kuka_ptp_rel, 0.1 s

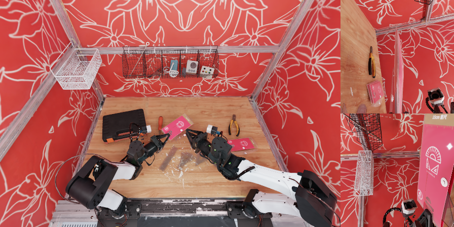R joints 48 70 33 30 8 92, 280 -26 231, 77 63 -11, -9 -6 -99, 22. L joints -27 85 17 66 23 -77, 298 76 171, 64 -76 0, -16 -14 98, 9. Camera -133 58 875, 64 0 -77, 0 -100 -1

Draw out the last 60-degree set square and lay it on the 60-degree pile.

R: PTP_REL {A1 0.39, A2 2.36, A3 -0.08, A4 1.88, A5 -0.03, A6 0.07}
R: GRIP(22.0)
L: GRIP(5.4)
